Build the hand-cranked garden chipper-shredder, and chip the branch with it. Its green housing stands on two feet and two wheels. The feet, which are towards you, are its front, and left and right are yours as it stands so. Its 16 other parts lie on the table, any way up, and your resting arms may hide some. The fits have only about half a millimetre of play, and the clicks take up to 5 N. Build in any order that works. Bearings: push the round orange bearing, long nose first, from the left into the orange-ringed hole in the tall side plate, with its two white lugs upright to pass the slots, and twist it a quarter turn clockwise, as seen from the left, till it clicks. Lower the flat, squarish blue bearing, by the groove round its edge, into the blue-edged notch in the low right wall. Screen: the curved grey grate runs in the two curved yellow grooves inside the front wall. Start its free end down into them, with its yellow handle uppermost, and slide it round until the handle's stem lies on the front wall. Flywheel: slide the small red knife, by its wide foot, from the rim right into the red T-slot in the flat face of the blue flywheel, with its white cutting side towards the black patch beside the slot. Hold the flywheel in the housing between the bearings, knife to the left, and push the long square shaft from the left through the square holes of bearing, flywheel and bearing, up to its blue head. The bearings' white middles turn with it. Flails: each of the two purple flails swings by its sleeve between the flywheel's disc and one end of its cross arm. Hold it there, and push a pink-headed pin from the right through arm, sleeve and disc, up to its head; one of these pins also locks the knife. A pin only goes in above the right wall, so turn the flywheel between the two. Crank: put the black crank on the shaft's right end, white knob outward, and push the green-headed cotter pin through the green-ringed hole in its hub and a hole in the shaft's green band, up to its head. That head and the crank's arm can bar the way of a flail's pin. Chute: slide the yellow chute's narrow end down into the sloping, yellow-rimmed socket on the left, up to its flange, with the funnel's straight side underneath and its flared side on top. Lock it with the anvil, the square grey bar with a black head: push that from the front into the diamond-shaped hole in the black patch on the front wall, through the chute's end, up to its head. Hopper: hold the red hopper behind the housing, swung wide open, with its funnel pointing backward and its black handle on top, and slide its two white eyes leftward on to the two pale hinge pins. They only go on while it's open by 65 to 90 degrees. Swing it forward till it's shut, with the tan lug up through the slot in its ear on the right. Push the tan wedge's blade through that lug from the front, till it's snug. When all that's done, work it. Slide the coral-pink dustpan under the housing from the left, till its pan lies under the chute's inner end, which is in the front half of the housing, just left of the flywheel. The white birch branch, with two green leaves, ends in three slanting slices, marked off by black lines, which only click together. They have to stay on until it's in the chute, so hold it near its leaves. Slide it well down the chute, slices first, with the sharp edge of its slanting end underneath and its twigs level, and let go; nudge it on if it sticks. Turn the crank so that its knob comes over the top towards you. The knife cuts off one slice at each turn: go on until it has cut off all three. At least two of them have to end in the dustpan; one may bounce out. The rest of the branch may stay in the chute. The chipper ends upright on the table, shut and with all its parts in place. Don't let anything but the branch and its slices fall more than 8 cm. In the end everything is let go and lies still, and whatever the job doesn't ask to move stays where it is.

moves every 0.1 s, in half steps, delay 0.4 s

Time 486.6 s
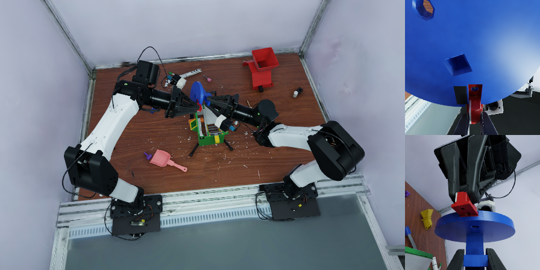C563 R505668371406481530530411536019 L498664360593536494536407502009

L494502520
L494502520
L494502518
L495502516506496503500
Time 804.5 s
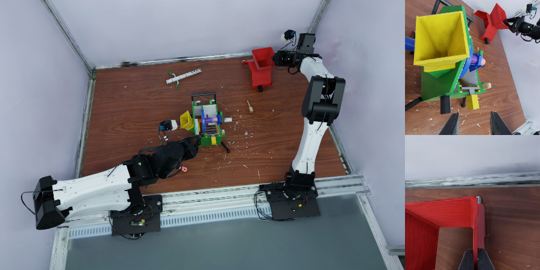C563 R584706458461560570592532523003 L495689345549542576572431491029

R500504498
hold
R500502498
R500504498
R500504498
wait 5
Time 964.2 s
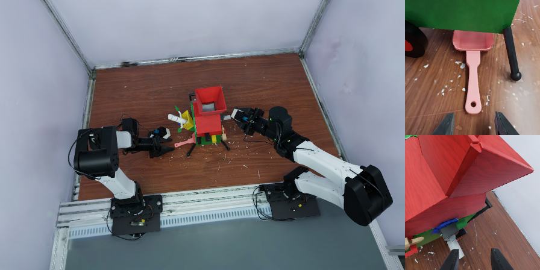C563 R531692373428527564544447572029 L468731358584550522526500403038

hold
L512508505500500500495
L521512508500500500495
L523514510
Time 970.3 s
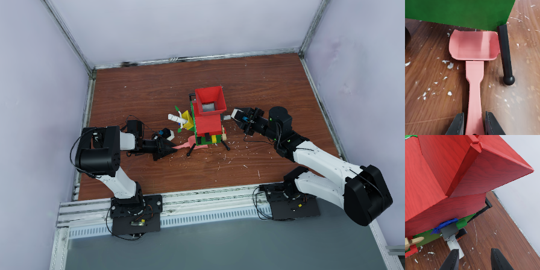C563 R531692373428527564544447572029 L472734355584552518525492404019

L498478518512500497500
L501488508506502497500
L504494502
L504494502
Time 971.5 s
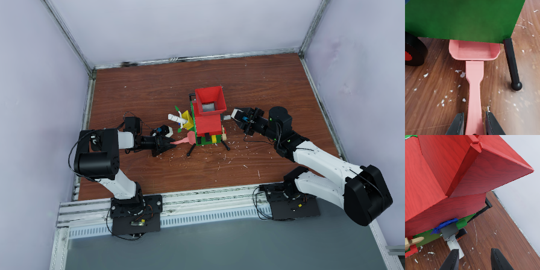C563 R531692373428527564544447572029 L471729359584549522525500403019

L498484498
L498480496
L499478494
L498476496
L498476496
L498476496
L499476494
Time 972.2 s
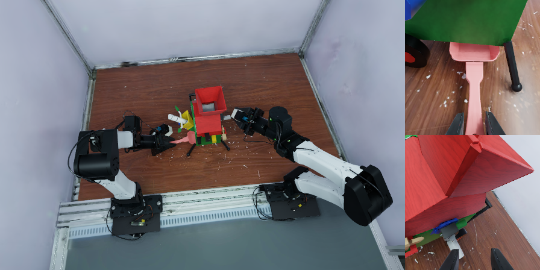C563 R531692373428527564544447572029 L471728360584549522525500403019

L499476494
L499482494
L501486494
L501492494
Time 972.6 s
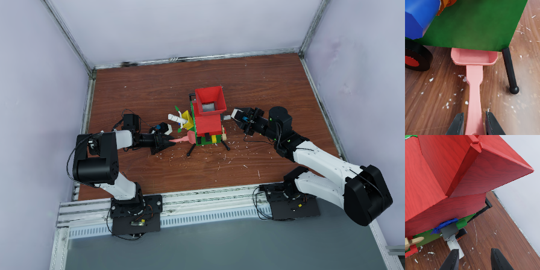C563 R531692373428527564544447572029 L471725360584549522525500403019

L501494494
L500494496
L500494496
L500494496
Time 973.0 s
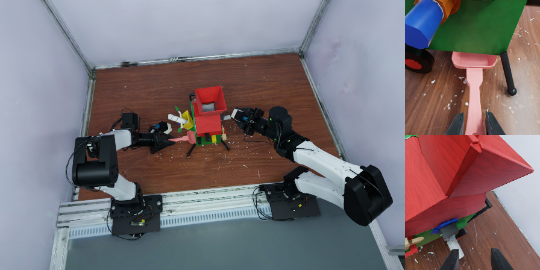C563 R531692373428527564544447572029 L471723360584549522525500403019

L500496498
hold
hold
hold
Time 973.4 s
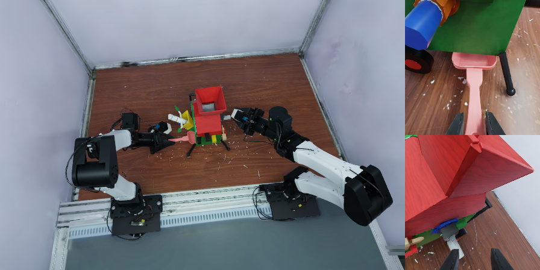C563 R531692373428527564544447572029 L471723359584549522525500403019

hold
L500494500
L500488500
L500484500
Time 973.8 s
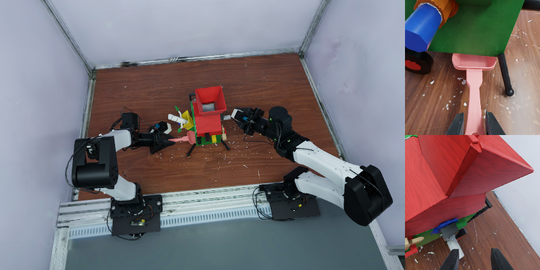C563 R531692373428527564544447572029 L471722359584549522525500403019

L500482500
L500488500
L500494498
hold
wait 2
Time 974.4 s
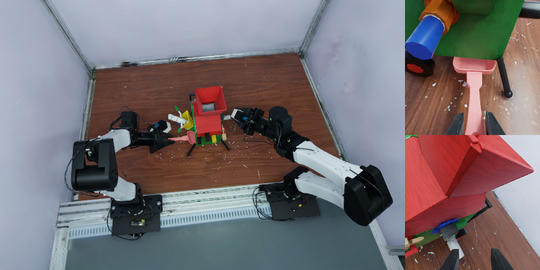C563 R531692373428527564544447572029 L471720359584549522525500403019

hold
L500500500500498502490
hold
L498502500500500502482
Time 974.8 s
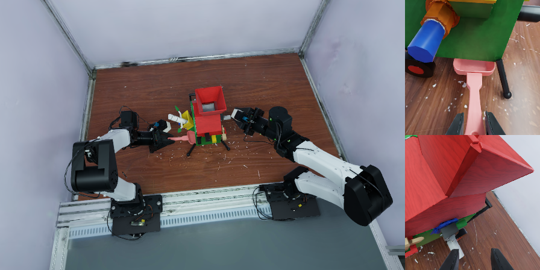C563 R531692373428527564544447572029 L471719359584549522525500403019

L500502500500500500483
L500502500500500500483
hold
hold
hold
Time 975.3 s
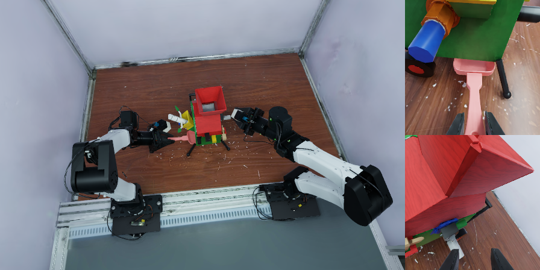C563 R531692373428527564544447572029 L471719359584549522525500403018

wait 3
L486504497
L474504494
L461504488
L457504482
L471502483496504500490
L476502480494506499490
L480500478494506497490
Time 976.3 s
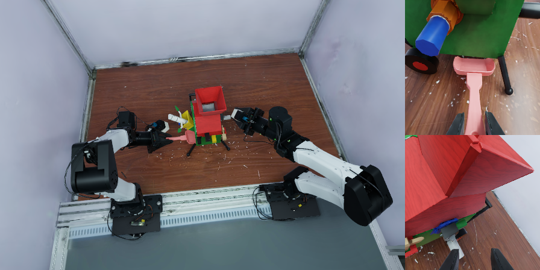C563 R531692373428527564544447572029 L467719359584549524527502404018

L476500480492504497490
L480500480492504497490
L488498481492506497490
L490498481492504497490
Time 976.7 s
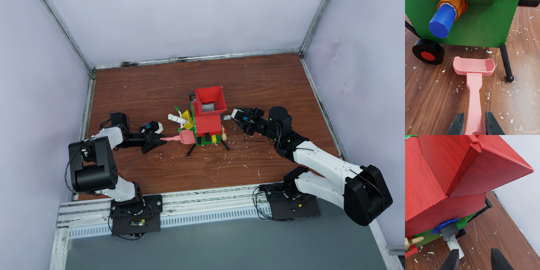C563 R531692373428527564544447572029 L461719359583550525527503404018

L490500481492504495490
L488500483492502495490
L487500485492502495490
L493498485492504497490
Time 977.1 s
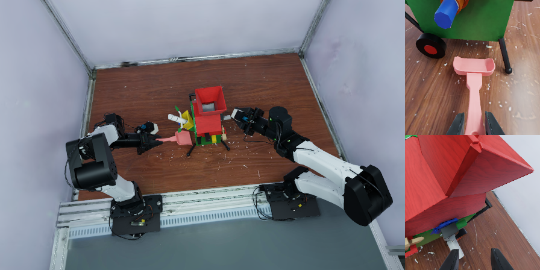C563 R531692373428527564544447572029 L458719358583550525526504404018

L499498488492504497490
L503500488490502497490
L503502488490502495490
L503502488490502495490
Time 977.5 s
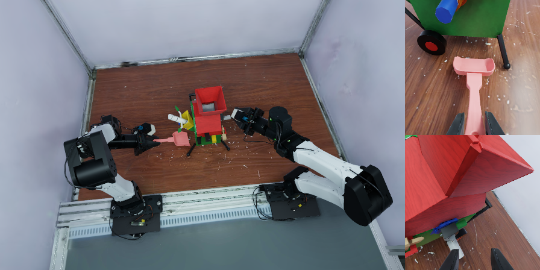C563 R531692373428527564544447572029 L455719357583550525527504404018

L503502488490502497490
L501502490492500497490
L500500496
hold
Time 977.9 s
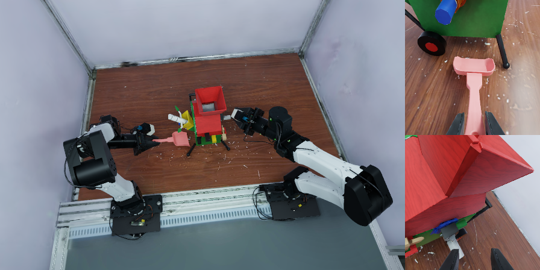C563 R531692373428527564544447572029 L455718357583550524526504403018

hold
hold
hold
hold
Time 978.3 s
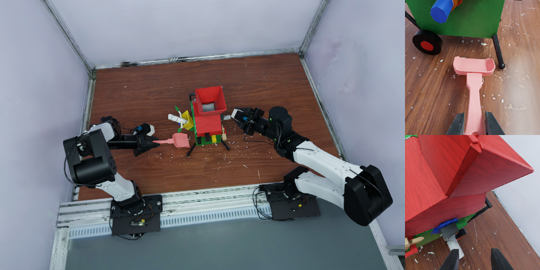C563 R531692373428527564544447572029 L456719355584549522525501403018

L484492497
L469486491
L459482490498490500490
L461482486498484500490
L467478493496474502490
L465470505498464502490
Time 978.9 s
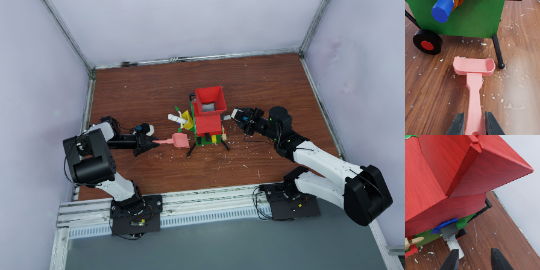C563 R531692373428527564544447572029 L453717356584549524527501404018

L470466523498458502490
L472470540496456500490
L479474558496456498490
L482476569498456498490
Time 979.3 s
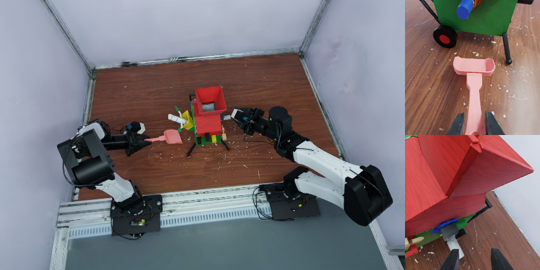C563 R531692373428527564544447572029 L446714356580549534539501408018

L489478577498456498490
L490478587498456500490
L489478599500454502490
L488476607502452504490
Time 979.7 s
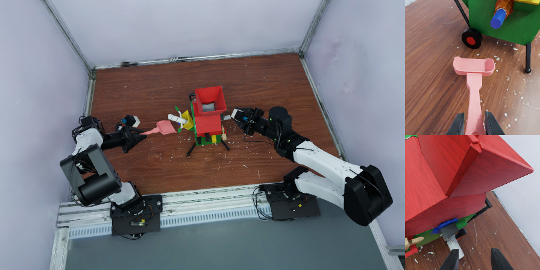C563 R531692373428527564544447572029 L442709362572550548555500417018

L487478595506458505490
L489478599508456505490
L490480606508456505490
L496476614510456505490
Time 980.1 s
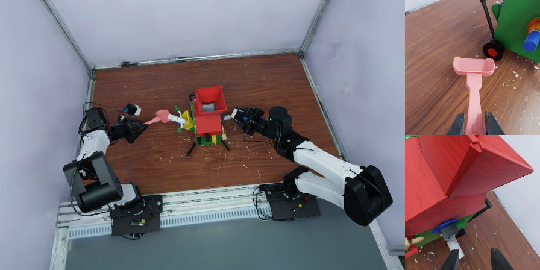C563 R531692373428527564544447572029 L444706374563551558570496428018

L495466622514454505490
L495458626518454506490
L499458624518454506490
L501460623518454506490
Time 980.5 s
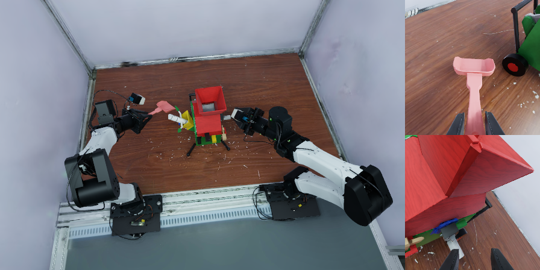C563 R531692373428527564544447572029 L446708385554554564579493439018

L503462621518454504490
L505462617518456504490
L508464615520456504490
L512464614520456504490
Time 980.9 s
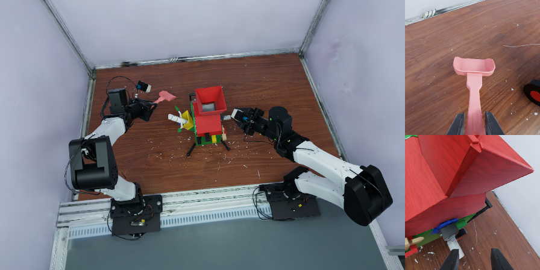C563 R531692373428527564544447572029 L450708400543556571588494452018

L512466612520456502490
L514468610520456502490
L516470608520456502490
L519472604520456500490
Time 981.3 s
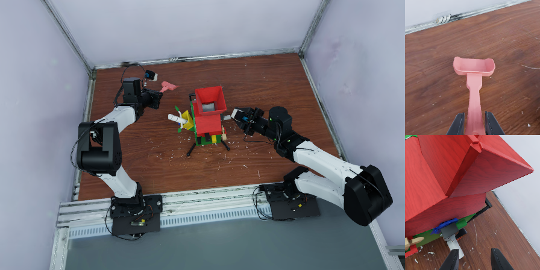C563 R531692373428527564544447572029 L454709415531558576594496465018

L521476600518454500490
L519482596516452499490
L516486588516452501490
L505484559514462501490
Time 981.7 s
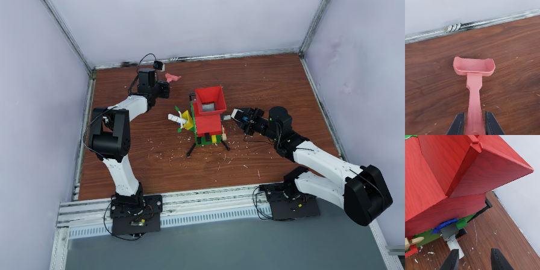C563 R531692373428527564544447572029 L460710427521558579597497477018

L496488546512462501490
L492488543512460501490
L492482541514464501490
L491488535512472501490
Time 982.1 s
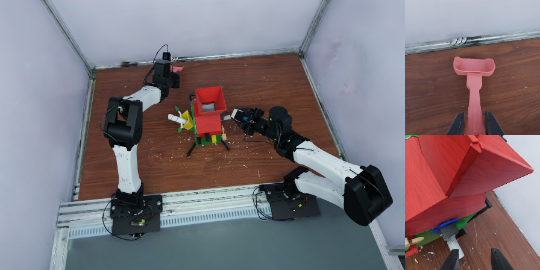C563 R531692373428527564544447572029 L466711440508556583600498491018

L485490531512478501490
L481488534514482501490
L483486533514484501490
L485486531514486501490
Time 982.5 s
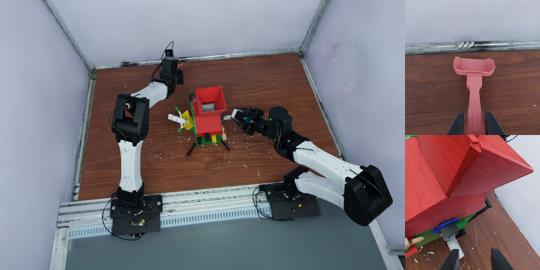C563 R531692373428527564544447572029 L467713446497556583600499504018

L485482533514486501490
L483482533514488501490
L481482532514488501490
L481482528514488501490
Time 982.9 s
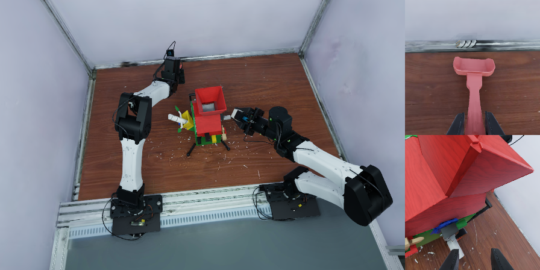C563 R531692373428527564544447572029 L467715448496557582600499506018

L482482524514488501490
L486480519514488501490
L486476517514488501490
L486476519514488501490
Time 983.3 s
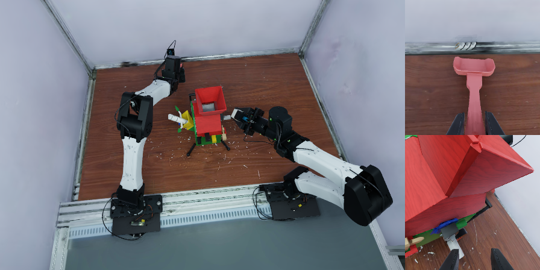C563 R531692373428527564544447572029 L467716451495557582600499507018

L486476519514488501490
L488476517514490499490
L493480513512492499490
L495484510508496499490
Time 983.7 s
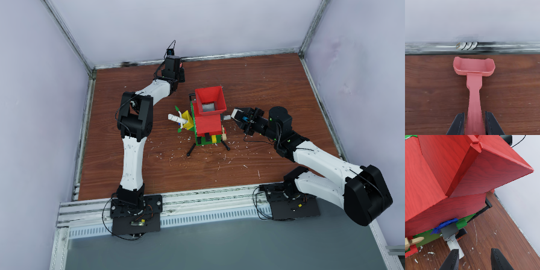C563 R531692373428527564544447572029 L467717451495557582600499507018

L497492506
hold
hold
hold
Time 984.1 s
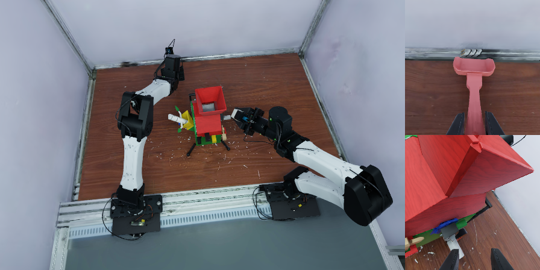C563 R531692373428527564544447572029 L465714453491552585599499511018

hold
L497504508494500499490
L493508515490500499490
L490514519484502499490
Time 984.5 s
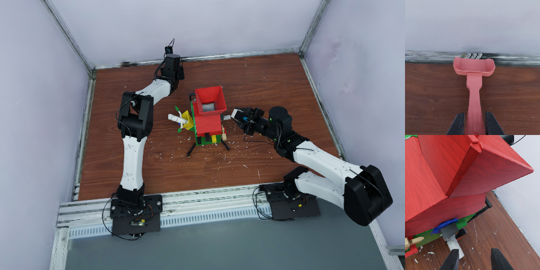C563 R531692373428527564544447572029 L465714453490551585599499512018

L487524513478502500490
L494530499478504500490
L501536494480504500490
L507538491482506500490
L508534499484506499490
